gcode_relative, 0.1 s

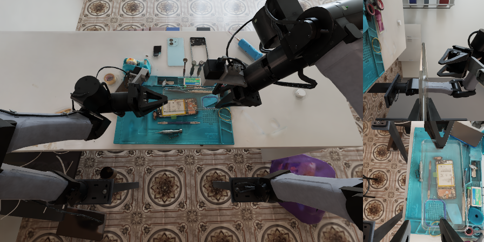R 231 -129 235, -5 57 -82, 100 7 -1, 37. L 256 19 180, 6 -100 0, 1 0 100, 8. Camera 34 -26 607, 34 -2 -94, -1 -100 1

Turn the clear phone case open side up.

T1 G91 G1 X0.0 Y0.0 Z0.0 A0.0 B0.0 C0.0 S36.2
T2 G91 G1 X0.1 Y-0.1 Z-0.4 A0.0 B0.0 C0.0 S0.0
